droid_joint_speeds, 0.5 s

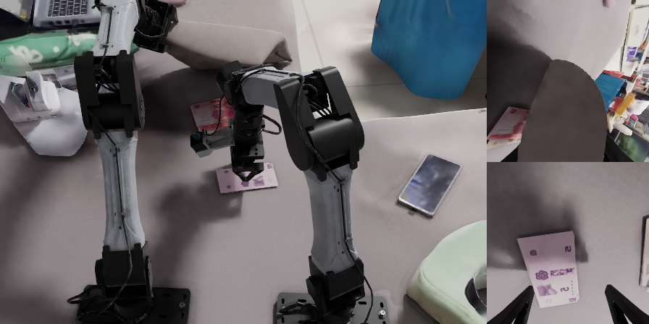R joints 28 110 77 -51 -1 -70, 332 -5 42, 9 6 -99, 99 13 9, 87. L joints 7 135 135 -52 24 -68, 596 179 183, 60 -34 -73, 68 -27 68, 60. Camera -373 -36 871, 65 3 -76, 4 -100 0

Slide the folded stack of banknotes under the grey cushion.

[0.00, 0.00, 0.01, 0.01, 0.00, -0.01, 0.07, 0.00, 0.00, 0.00, 0.00, 0.00, 0.00, 0.62]
